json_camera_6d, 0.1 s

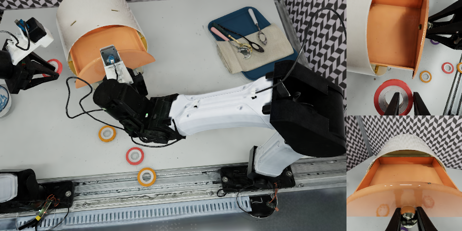R -144 -112 609, -38 -69 62, 92 -37 15, 24. L -286 -100 568, 57 0 82, 53 76 -37, 18. Camera 713, -1 -42 -91
{"right": {"position": [-0.144, -0.112, 0.609], "rotation": [-0.131, -0.622, -0.772, 0.916, -0.374, 0.146], "gripper": 0.024}, "left": {"position": [-0.286, -0.100, 0.568], "rotation": [0.626, -0.650, -0.431, 0.534, 0.760, -0.371], "gripper": 0.018}}

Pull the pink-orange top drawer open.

{"right": {"position": [-0.133, -0.098, 0.602], "rotation": [-0.129, -0.626, -0.769, 0.915, -0.374, 0.152], "gripper": 0.021}, "left": {"position": [-0.286, -0.100, 0.568], "rotation": [0.626, -0.651, -0.430, 0.534, 0.759, -0.371], "gripper": 0.015}}
